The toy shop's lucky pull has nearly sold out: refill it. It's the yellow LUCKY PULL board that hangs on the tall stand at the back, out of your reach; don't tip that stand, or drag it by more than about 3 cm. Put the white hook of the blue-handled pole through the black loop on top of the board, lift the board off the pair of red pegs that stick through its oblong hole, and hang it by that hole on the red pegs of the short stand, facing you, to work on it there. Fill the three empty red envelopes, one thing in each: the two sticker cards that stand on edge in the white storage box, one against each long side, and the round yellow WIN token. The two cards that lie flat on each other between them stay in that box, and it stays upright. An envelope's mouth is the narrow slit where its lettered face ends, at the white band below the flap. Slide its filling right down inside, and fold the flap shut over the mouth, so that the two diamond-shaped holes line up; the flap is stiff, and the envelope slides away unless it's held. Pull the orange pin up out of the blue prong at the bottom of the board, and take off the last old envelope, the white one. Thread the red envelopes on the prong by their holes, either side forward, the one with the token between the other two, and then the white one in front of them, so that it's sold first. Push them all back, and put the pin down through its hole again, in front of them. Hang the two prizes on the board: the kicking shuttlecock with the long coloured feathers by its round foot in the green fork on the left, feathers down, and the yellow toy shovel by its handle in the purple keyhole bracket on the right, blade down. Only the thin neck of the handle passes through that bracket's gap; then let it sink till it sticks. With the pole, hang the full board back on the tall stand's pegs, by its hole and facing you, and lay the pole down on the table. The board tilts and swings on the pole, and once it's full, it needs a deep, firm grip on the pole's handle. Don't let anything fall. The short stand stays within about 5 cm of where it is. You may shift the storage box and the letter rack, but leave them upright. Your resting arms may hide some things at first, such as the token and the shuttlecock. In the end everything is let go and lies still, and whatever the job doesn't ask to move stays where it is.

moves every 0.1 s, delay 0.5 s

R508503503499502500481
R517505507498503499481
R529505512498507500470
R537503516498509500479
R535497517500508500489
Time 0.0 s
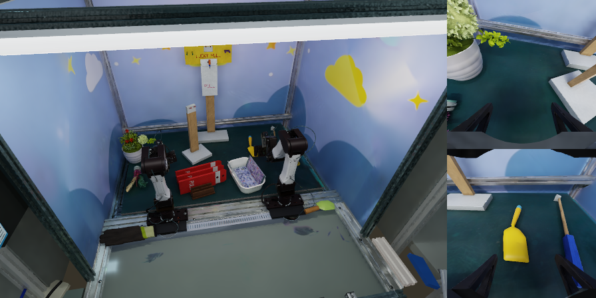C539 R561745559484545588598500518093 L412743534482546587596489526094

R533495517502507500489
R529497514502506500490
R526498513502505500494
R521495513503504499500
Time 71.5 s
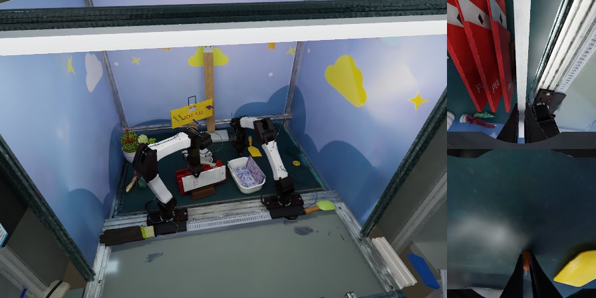C539 R528763566499600500585501553012 L465728476500600501535501406009

hold
hold
hold
hold
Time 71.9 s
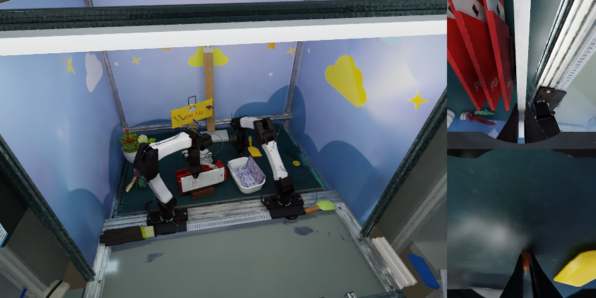C539 R528763566499600500585501553012 L464729475496600498535500406009

hold
hold
hold
hold
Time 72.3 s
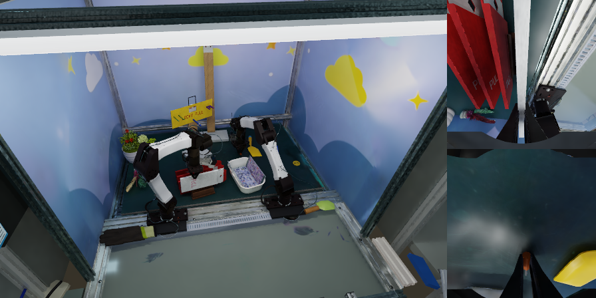C539 R528763566499600500585501553012 L463729474494600497535500406009

hold
R500500500500500500520 L500503501500500501492
R500500500500500500520 L500507503500501502492
R500501500500500500516 L500510503
L501512504
L503512504501501499492
L505511504501501497492
R502487497498502500500 L505509503502500495492
R504473493497503499500 L503508503503500494492
R504458493500504502500 L500507502503500495492
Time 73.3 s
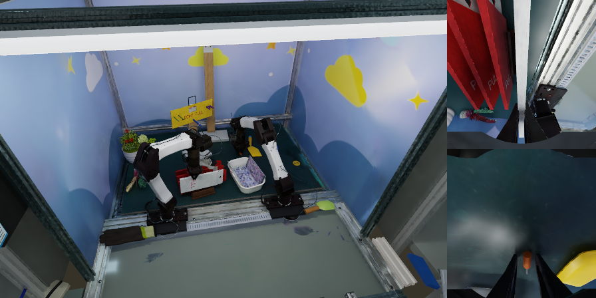C539 R528763566499600500585501553030 L462730474493600497534499406009

R502448496504504504500 L499506502503500495492
R501448497506504505500 L500505502502499496492
R502444491508504508500 L502503503501499497492
R505446483509505509500 L504500503501500497492
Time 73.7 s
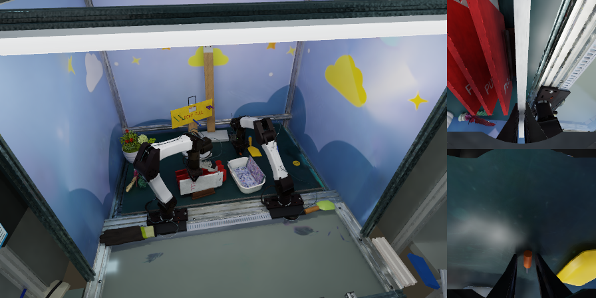C539 R528762565500600499585501553030 L462734474492600497533500406009

R508448475508505509500 L505500503501500497492
R503459486508504508500 L504500503501500497492
R502462488509504509500 L504500503501499497492
R504465484509505509500 L504500502
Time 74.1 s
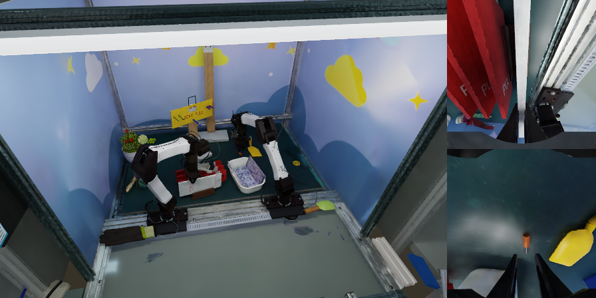C539 R529754563499600499586501550030 L460736474494600498534501406009

R508463475509505510500 L503499502
R504463484509505509500 L502499501
R503463485511505511500
R504467481510505511500
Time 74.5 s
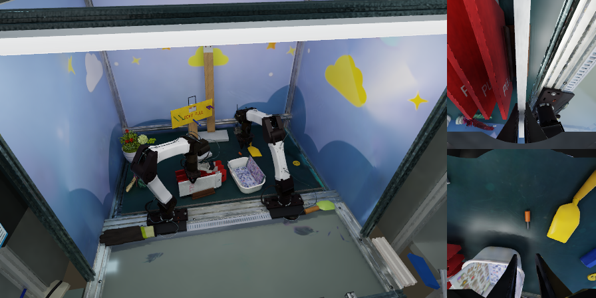C539 R532742555495600503588503547030 L460736474495600499533501406009

R509469472509506511500
R505470482509505510500
R504472482511505510500
R506478478510505510500
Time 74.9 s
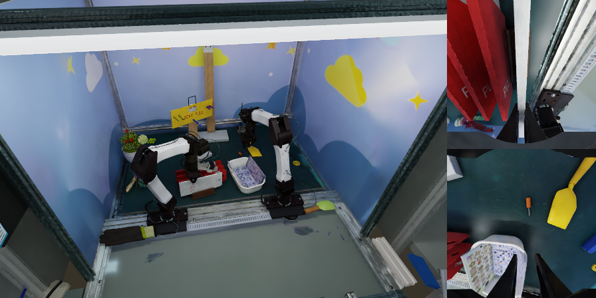C539 R536734547490599508590506544030 L461736474497600499534500406009

R510481468510505511500
R506479478510504510500
R506483479511504510500
R506490478510504510500
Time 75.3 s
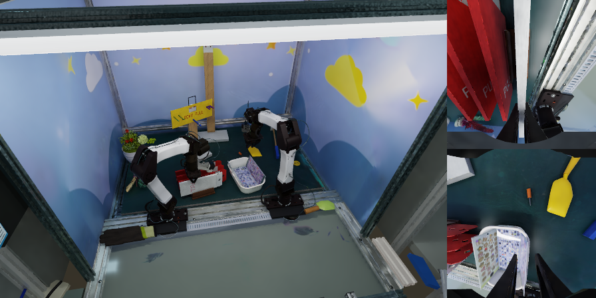C539 R540728538484598513591509540030 L461736474497600499534500406009

R510496469509505510500
R507491477509504510500
R506493479510504510500
R506500478510505511500
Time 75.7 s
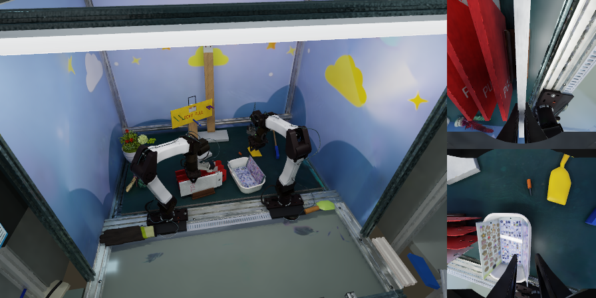C539 R544725527479596520592513538030 L461736474497600499534500406009

R508507471510505511500
R505501479509505510500
R504501484509505509500
R503503487508505508500
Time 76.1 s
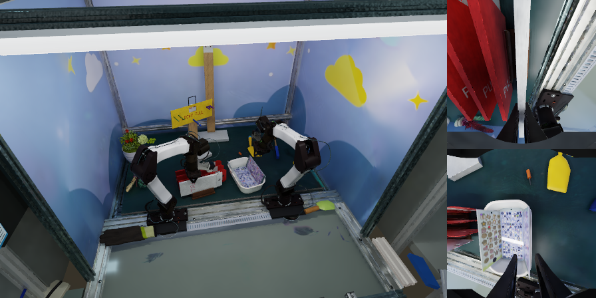C539 R548726516474593525592516535030 L461736474497600499534500406009

R504508485506504507500
R503505488506504506500
R502501492506503506500
R502500493505503505500
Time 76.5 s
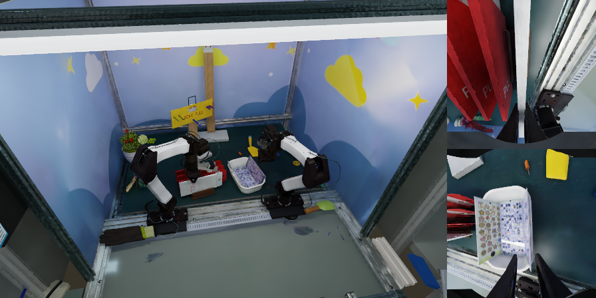C539 R553729505469590532593520532030 L461736474497600499534500406009

R501502494504501504500
R499501495505500504500
R498500496506500505500
R498500497506500505500
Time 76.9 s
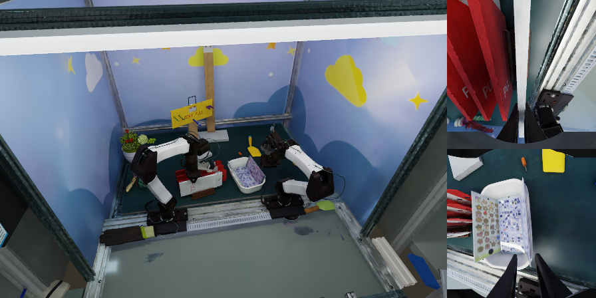C539 R555733500467587538593523528030 L461736474497600499534500406009

R497499497506499505500
R497498498505499505500
R496496500505499504500
R496494501504499504500
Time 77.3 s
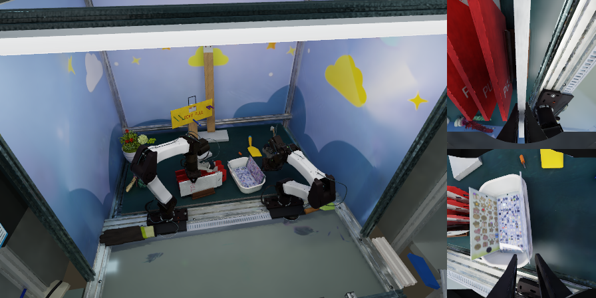C539 R557736497466585539593524527030 L461736474497600499534500406009

R495493502504499503500
R496493503504499503500
R496493503504499503500
R496493503504499503500
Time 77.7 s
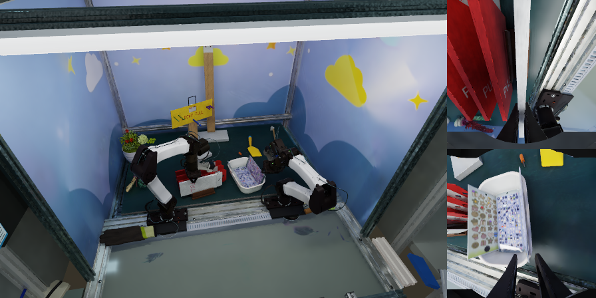C539 R557738495465584542593525528030 L461736474497600499534500406009

R496494503504499503500
R497495503503499502500
R497496503503500502500
R498497503
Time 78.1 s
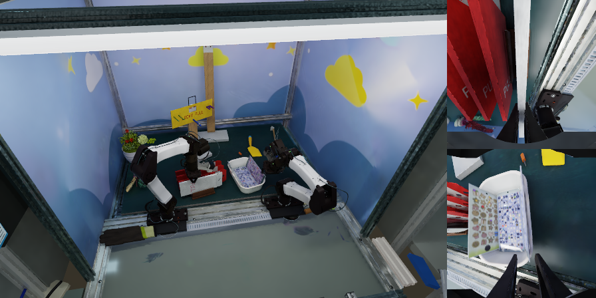C539 R557738495464584541592526528030 L461736474497600499534500406009

R498497503
R499499502
hold
hold
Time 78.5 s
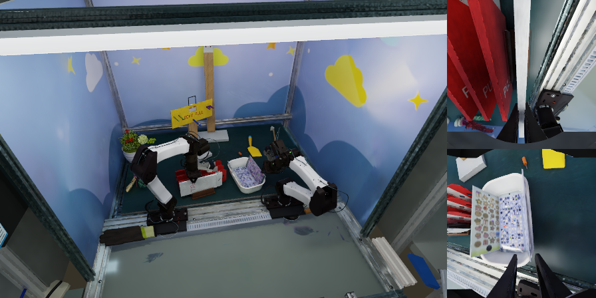C539 R557737495463582543592526529030 L461736474497600499534500406009

hold
hold
hold
hold
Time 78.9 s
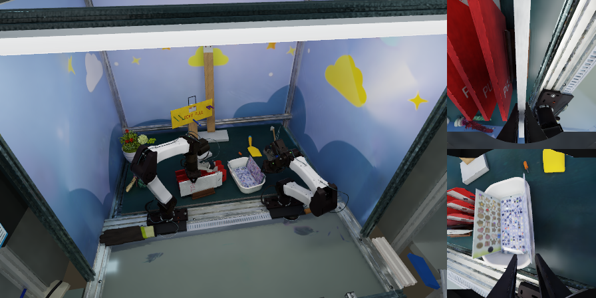C539 R556736496462581544592527530030 L461736474497600499534500406009

hold
R502501503499495500500 L501504502501500499492
R502500505499490501500 L503509503
R503502508500492501500 L503513503
R498502507503492502500 L503514503
R493506503504493502500 L501514501
R493511501503496502500 L500514500
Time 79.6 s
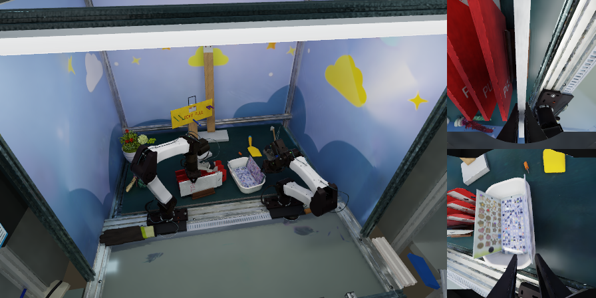C539 R556736496461581544591527530030 L461736474497600499534500406009

R492517495501496501500 L500509500500501500516
R491520491499495501500 L501504501500501500516
R494514493499497500500 L501501502500501499513
R498506498
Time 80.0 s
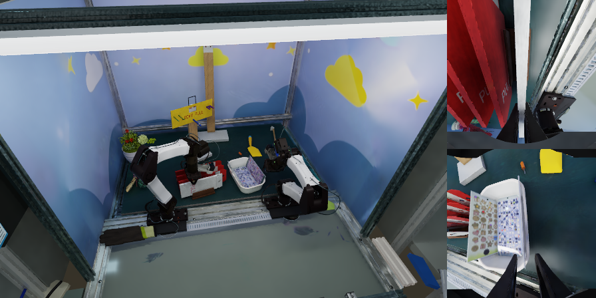C539 R558738499461581543591528530030 L461740474498600499534500406009

R500498502
R501498503
R501498502 L498492495498504501500
R500498501 L496482490495506502500
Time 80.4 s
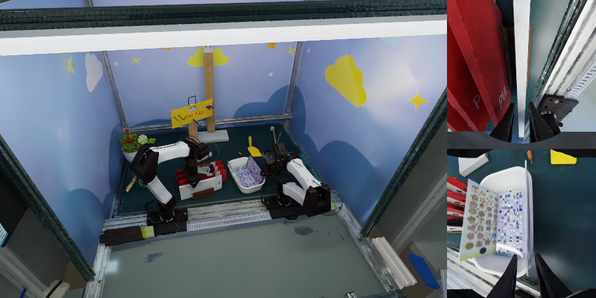C539 R556744496458581540589528536030 L461742474498600499534500406023

L497472499496507499505
L499465510497507494505
L494472522499504492505
L490480528499503491500
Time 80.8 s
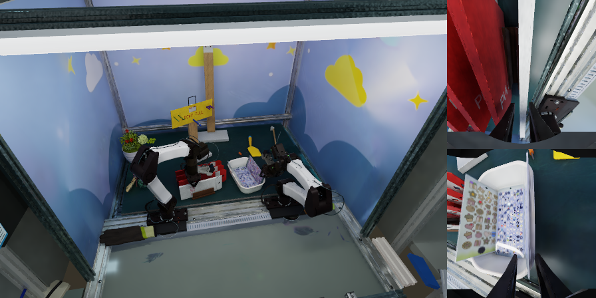C539 R555745496458582540589528536030 L460742474498600500534500406023

L491489525498503493500
L493493529499503493500
L495494531500502494500
L496495533501501494500
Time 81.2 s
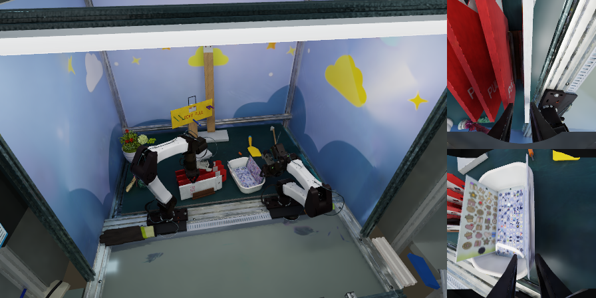C539 R555745496458581540589528536030 L460734478501600500531500405029

L501496524502502495500
L502498521502502496500
L503500519502502496500
L502501522502500497500
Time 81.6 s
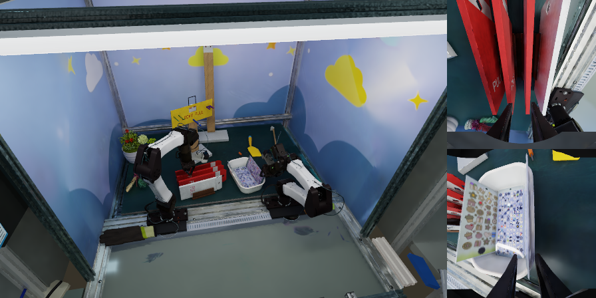C539 R555745496458581540589528536030 L454731487506600501533499406030

L502501521503500497500
L503500518503500498500
L503499516503500498500
L503498513
